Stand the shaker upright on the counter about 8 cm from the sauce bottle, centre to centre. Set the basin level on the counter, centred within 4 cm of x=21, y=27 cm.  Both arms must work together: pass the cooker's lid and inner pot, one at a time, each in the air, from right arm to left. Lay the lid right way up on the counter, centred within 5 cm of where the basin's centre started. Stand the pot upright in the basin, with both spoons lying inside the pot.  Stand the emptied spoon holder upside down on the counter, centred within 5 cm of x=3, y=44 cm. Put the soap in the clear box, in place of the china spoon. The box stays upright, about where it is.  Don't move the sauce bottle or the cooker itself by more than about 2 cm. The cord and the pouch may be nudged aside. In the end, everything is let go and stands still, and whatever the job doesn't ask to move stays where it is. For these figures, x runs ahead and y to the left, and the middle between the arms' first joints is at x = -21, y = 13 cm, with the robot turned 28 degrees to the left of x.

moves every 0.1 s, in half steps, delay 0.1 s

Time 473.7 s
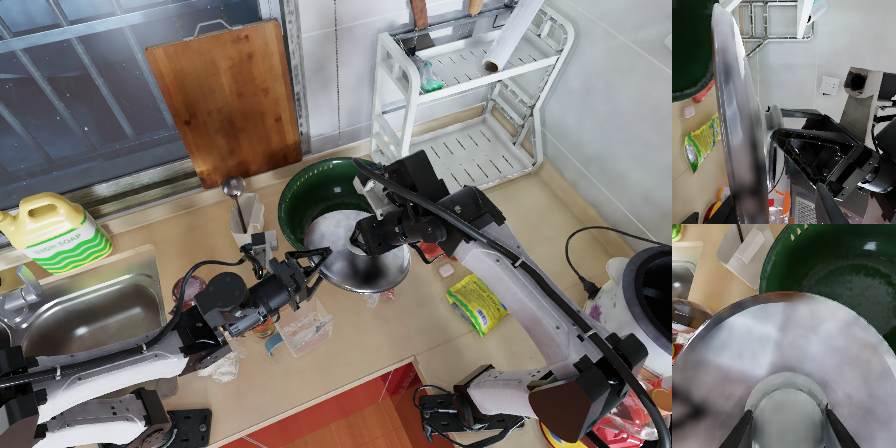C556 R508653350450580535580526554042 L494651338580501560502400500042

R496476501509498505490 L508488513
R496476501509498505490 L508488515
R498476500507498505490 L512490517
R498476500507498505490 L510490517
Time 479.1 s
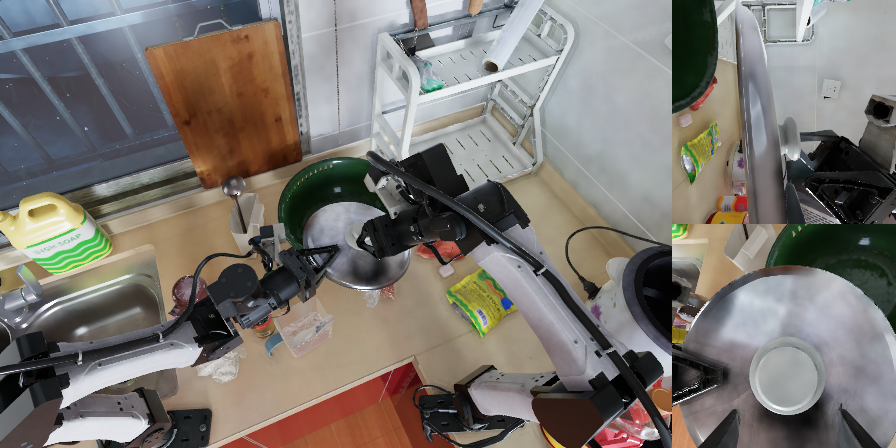C556 R513646345450580534580527554060 L497651341579501561502400499006

R570476483505510495490 L497494496
R580486481503512492495 L497494496
R579496484505512489489 L484492498
R579508488505512489489 L468490502498496498495
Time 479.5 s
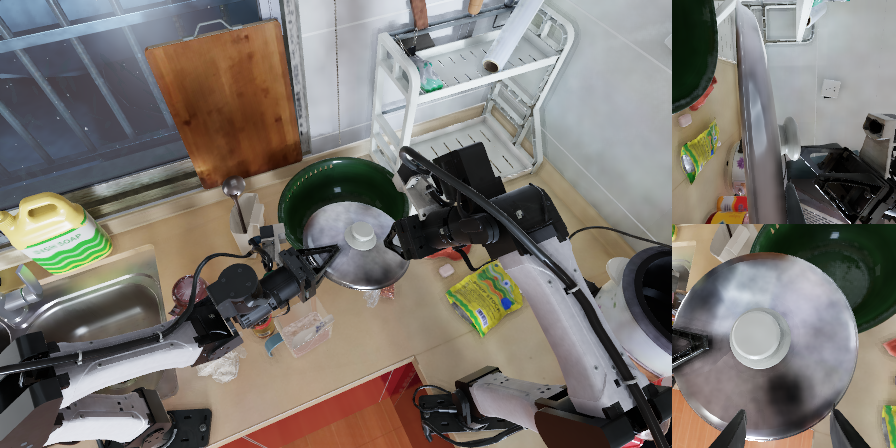C556 R526643342456581538585524547046 L497651341579501561502400498006

R583522487504514485494 L454490504
R561526488500508488500 L460500503
R559528488498508486488 L448512505494494503495
R569534489496512486488 L434522505493494505495
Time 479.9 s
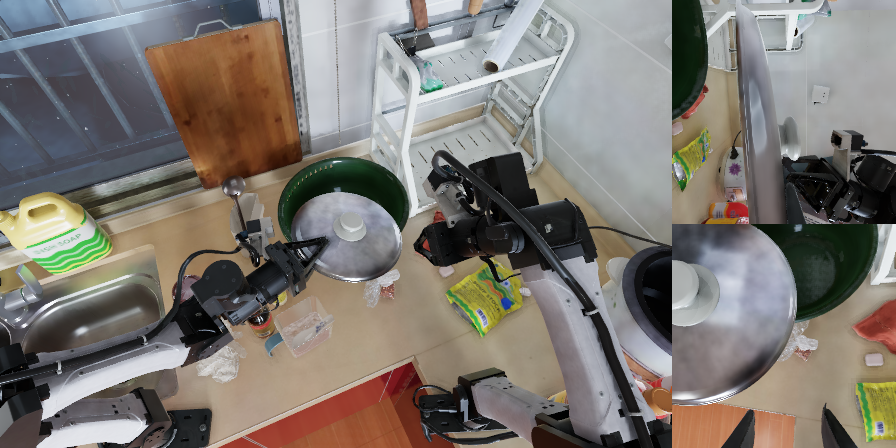C556 R536644340462582542589520541037 L492646343578498563500400497006

R583538485496514484494 L416516509493490505495
R563528488498508486500 L438510506496494503495
R561524486498506486488 L442510504496496503495
R571528485496510486488 L436518504493496505495
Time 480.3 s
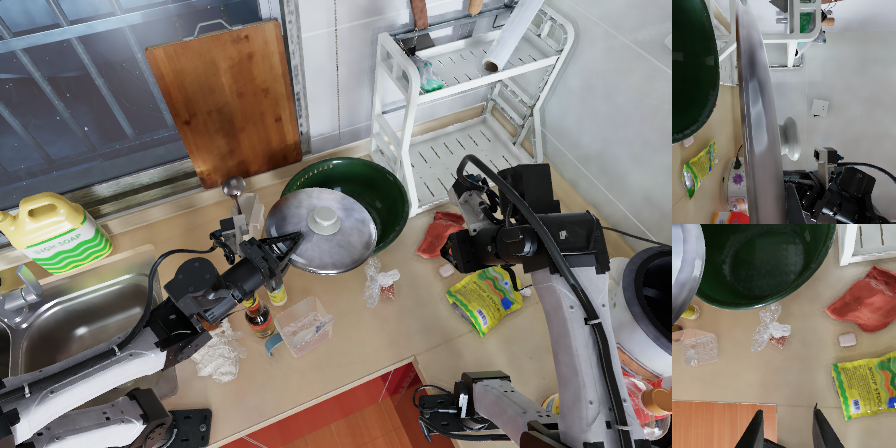C556 R548649339471586543593515533023 L480645345573498568501400497006

R583532483496514484494 L420518506493494505495
R559524486498506488500 L444512501
R558520484496506486493 L446514501496498501495
R568522481496508486493 L442526502492498503495
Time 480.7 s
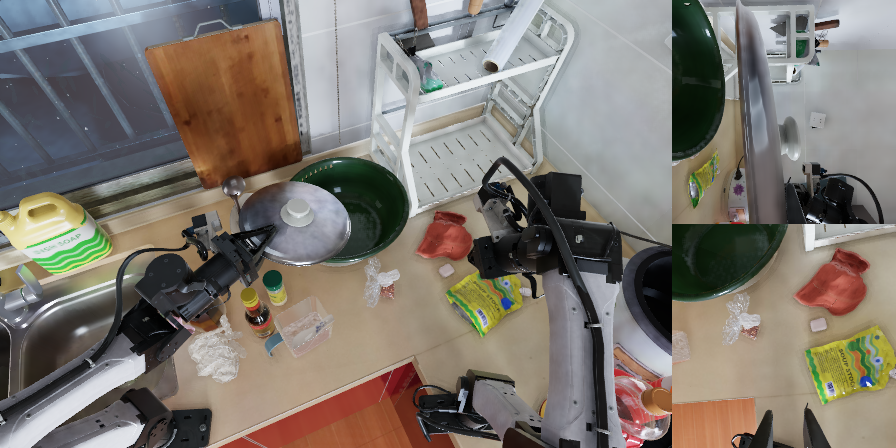C556 R559652338480587544596510525016 L469643348569499572501400497006

R582524479494512485500 L424528506491494505495
R558520482494506489500 L448522501492498503495
R558518484494504489500 L450520501494498503495
R568520483492508489500 L444528501492498503495
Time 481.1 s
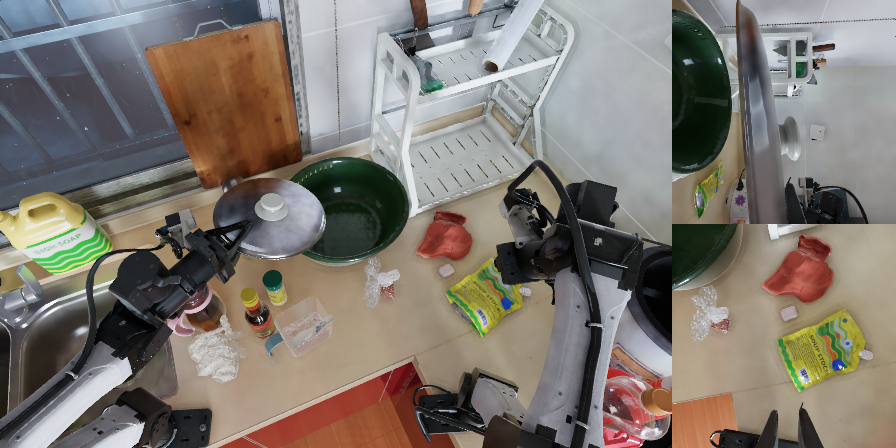C556 R572654335490589545599503516011 L457643350565500576502400498006

R582524481490512487500 L428530505490494503495
R558520484491506491500 L452528500492498503495
R562518484492506489500 L454528500492500501495
R574516482492510487500 L446534501490498501495
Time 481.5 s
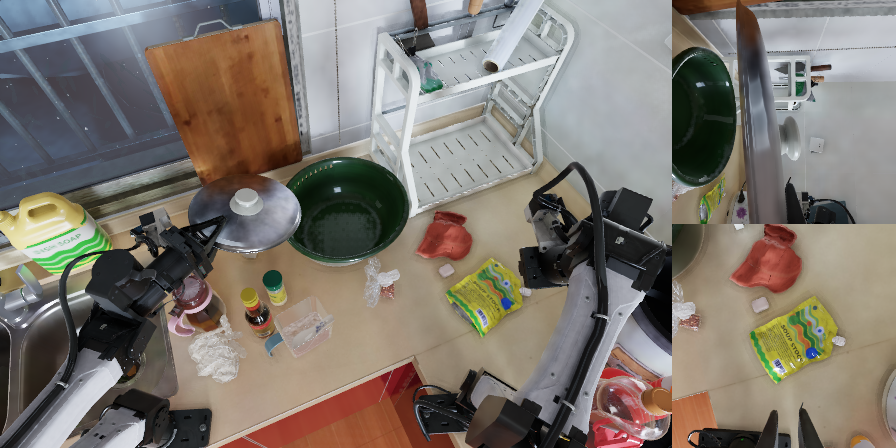C556 R582656333497590543600499509011 L445642352560500580502400498006

R588514482492514485500 L430536505490494501495
R567512487492508487500 L454534500490500501495
R571504485492508487500 L456536500490500501495
R581498483492512485500 L448538503490500501495
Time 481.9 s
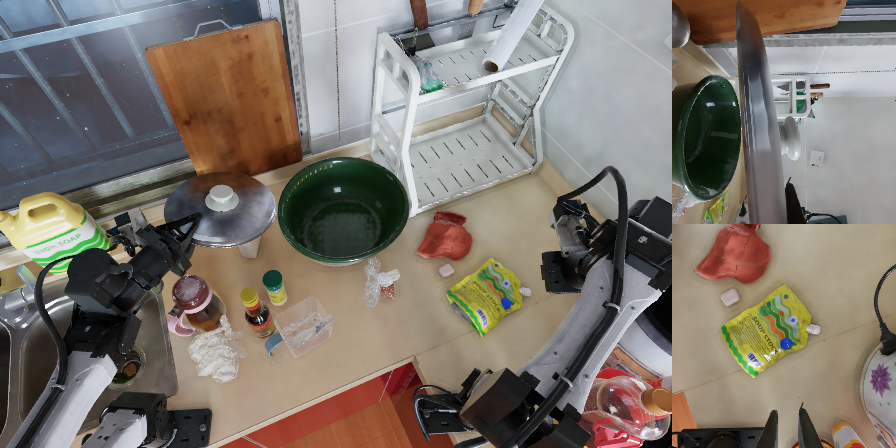C556 R593658331503591541600496502011 L434643355554501584502400499006

R597494483493516481500 L432542507490494499495
R575494486494510485500 L456542504490498499495
R574490482494512485500 L458546505490500497495
R583486483492514483500 L451550508490498497495
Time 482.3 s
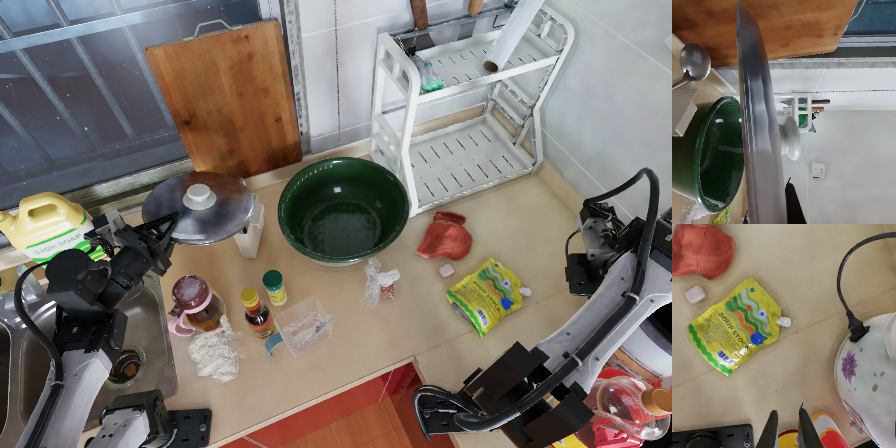C556 R604658330510592538600492495011 L424645356549501587503400500006

R596484481491516481500 L433556513488492498495
R574488482492512485500 L456552506488496498495
R576486480492512487500 L458556505488498498495
R584480479492514485500 L455562508490498497495
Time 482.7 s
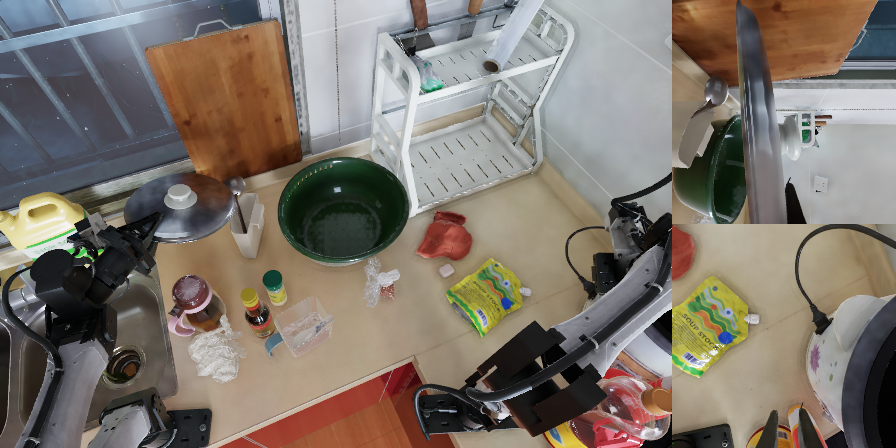C556 R616657328518592535598486488011 L413648359544502590503400501006

R598478477492518483500 L441576514487494496495
R572486480492514487500 L463568507485498496495
R572484478490514487500 L468570504485498496495
R582478477490516487500 L469572506488498498495
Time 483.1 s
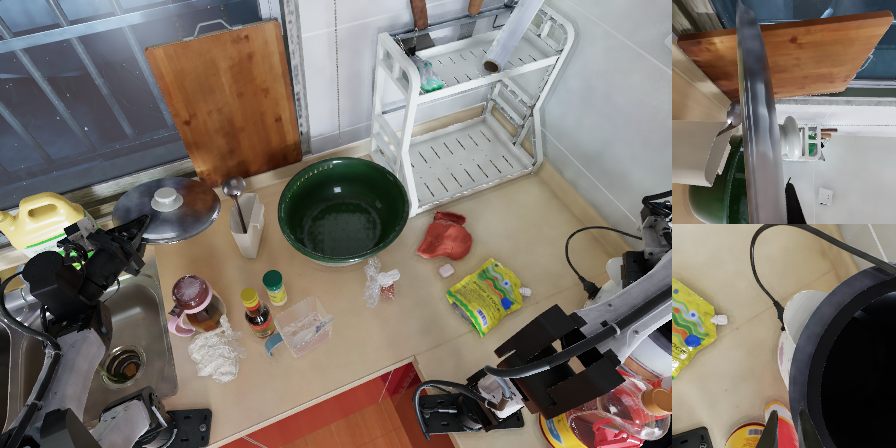C556 R627654327525591532596480481011 L404655362539504592503400503006

R595474473490518485500 L459586509485496496495
R572484476491514489500 L470576504485498496495
R569482475491514489500 L478574501487498496495
R579476475490516487500 L482574502490500497495
